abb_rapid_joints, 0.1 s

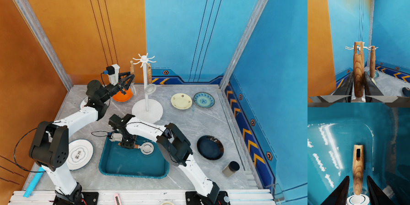R joints 55 132 109 -62 0 -26, 268 77 30, 6 6 -100, 99 -15 5, 39. L joints -18 104 72 48 32 -10, 478 54 356, 61 -75 24, -78 -63 1, 23. Camera -124 -54 868, 64 0 -77, -1 -100 0
T_ROB_R: MoveAbsJ [54.7,132.4,108.8,-61.5,0.3,-26.2], vmax, fine, tool0;
T_ROB_R: g_MoveTo 39.0;
T_ROB_L: MoveAbsJ [-18.2,104.5,72.4,47.9,31.8,-9.5], vmax, fine, tool0;
T_ROB_L: g_MoveTo 23.5;

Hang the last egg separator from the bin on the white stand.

T_ROB_R: MoveAbsJ [54.6,132.6,107.2,-60.4,0.3,-25.2], vmax, fine, tool0;
T_ROB_R: g_MoveTo 39.7;
T_ROB_L: g_MoveTo 17.4;
